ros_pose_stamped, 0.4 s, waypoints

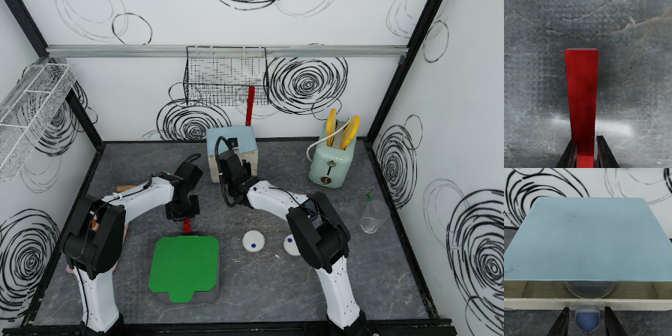R 507 -6 138, 87 10 -48, 12 -99 0, 30. L 370 156 33, 20 5 -98, 19 -98 -1, 18. Camera -132 -48 895, 63 -2 -77, -2 -100 1
right_pose: {position: {x: 0.5067, y: -0.0062, z: 0.1378}, orientation: {x: -0.859, y: -0.049, z: -0.508, w: 0.031}}
right_gripper: {position: 0.0297}
left_pose: {position: {x: 0.3699, y: 0.1563, z: 0.0329}, orientation: {x: -0.990, y: -0.094, z: -0.102, w: 0.013}}
left_gripper: {position: 0.0178}

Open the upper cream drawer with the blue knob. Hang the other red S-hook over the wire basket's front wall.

right_pose: {position: {x: 0.4529, y: -0.0126, z: 0.1368}, orientation: {x: -0.865, y: -0.048, z: -0.498, w: 0.029}}
right_gripper: {position: 0.0000}
left_pose: {position: {x: 0.3804, y: 0.1436, z: 0.1114}, orientation: {x: -0.980, y: -0.079, z: -0.184, w: 0.018}}
left_gripper: {position: 0.0000}
